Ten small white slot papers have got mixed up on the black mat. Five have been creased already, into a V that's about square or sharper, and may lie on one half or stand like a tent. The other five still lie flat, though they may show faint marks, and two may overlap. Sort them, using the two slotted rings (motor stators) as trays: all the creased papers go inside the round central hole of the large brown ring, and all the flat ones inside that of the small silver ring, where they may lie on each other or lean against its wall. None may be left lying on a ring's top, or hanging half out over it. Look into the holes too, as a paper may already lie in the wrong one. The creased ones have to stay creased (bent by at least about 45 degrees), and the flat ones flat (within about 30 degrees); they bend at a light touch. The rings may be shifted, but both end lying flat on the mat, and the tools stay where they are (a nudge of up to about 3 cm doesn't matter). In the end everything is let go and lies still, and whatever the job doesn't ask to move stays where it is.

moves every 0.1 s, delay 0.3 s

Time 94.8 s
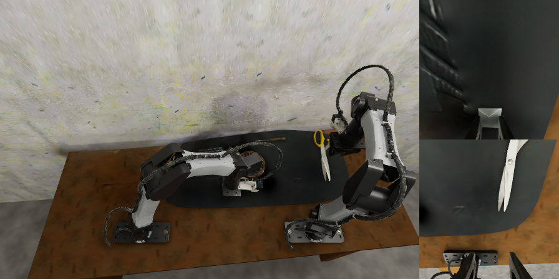C557 R611690360499600499600501501037 L518730340501600499497499400020

L458468555501513499500
L453474563501517499500
L459481557502518498500
L467486549502519498500
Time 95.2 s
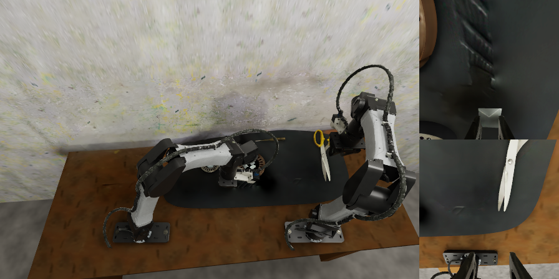C557 R611690360499600499600501501037 L513725350499600498495498400020

L482496528502516499500
L493503515501513500500
L501504505501509500500
L502502502501506500500
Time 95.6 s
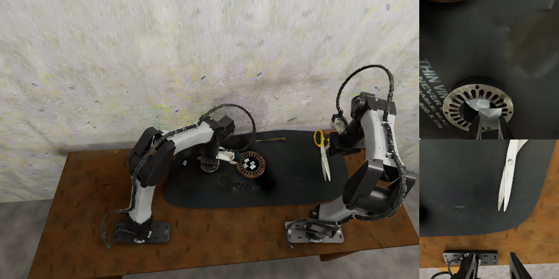C557 R611690360499600499600501501037 L499723369500600498486498401020

L502498501502503499500
L501496500
L500495499
L501493499
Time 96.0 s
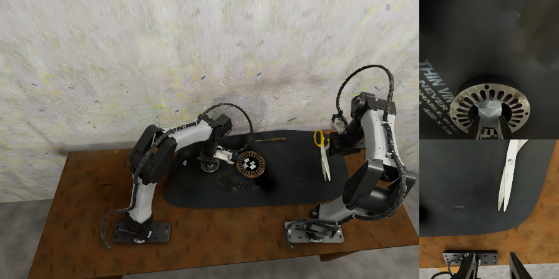C557 R611690360499600499600501501037 L498726372500600498477499403020

L501493499
L500493499
L499493500
L499493500
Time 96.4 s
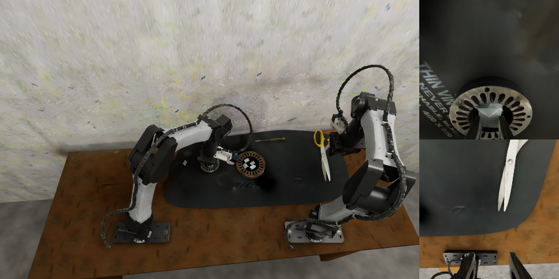C557 R611690360499600499600501501037 L498726372500600499477499403020

L499493500
L500493500
L500494500
L501495501
L501498501
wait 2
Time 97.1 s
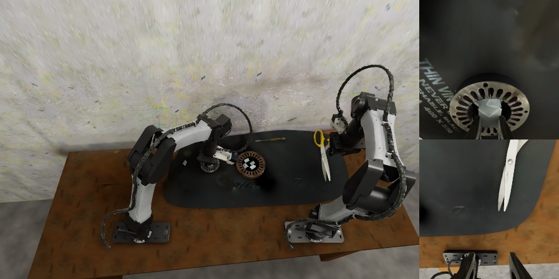C557 R611690360499600499600501501037 L498725371500600499476499403020

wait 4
L500503499
L498507497
L498510496
L497513496
L498511497
L500508499
L500506499
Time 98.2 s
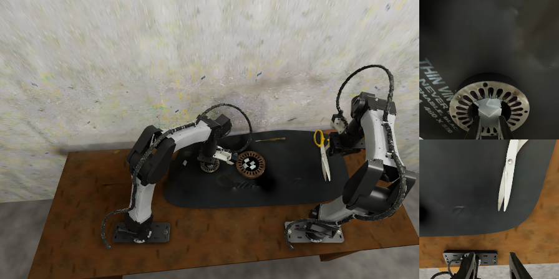C557 R611690360499600499600501501037 L497726371500600500476500403020

L500506499
L500506498499500501514
L499506498499500501506
L499500498
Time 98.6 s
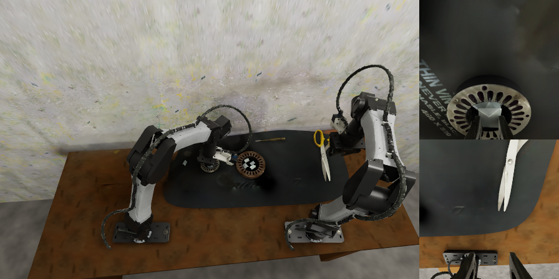C557 R611690360499600499600501501037 L497726371501600500476500403020

L500495498
L499484498
L500475499
L490476499500502500500
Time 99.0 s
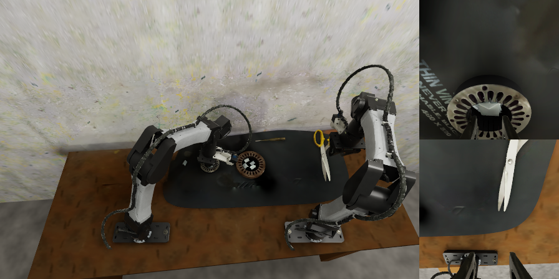C557 R611690360499600499600501501037 L497726371501600500476500403027

L480480499499503500500
L456488499499507501512
L436497500498510502512
L428506499497512503507
